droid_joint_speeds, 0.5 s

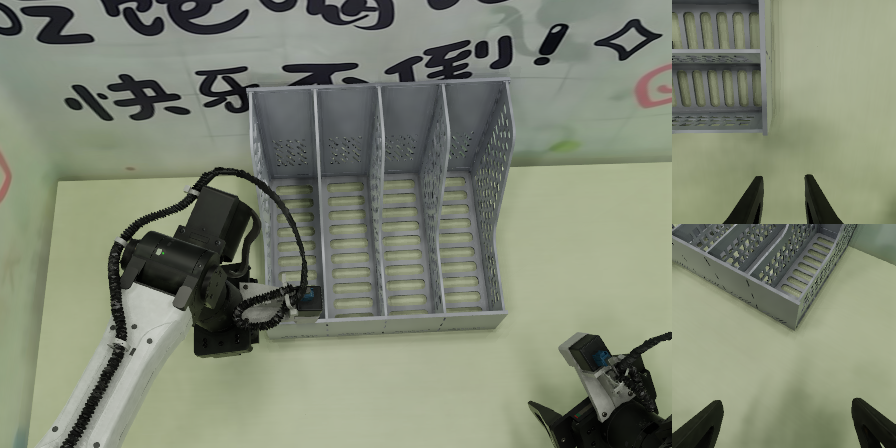R joints -59 67 48 -72 -44 -91, 187 -309 139, 59 38 -71, 53 -85 -1, 93. L joints -23 95 85 -75 13 66, 276 75 155, -2 -23 -97, -100 -1 2, 29. Camera 56 -22 1050, 36 -2 -93, -5 -100 0

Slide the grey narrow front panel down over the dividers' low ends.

[0.00, 0.00, 0.00, 0.00, 0.00, 0.00, 0.00, 0.18, -0.07, -0.01, -0.11, 0.01, 0.16, 0.68]
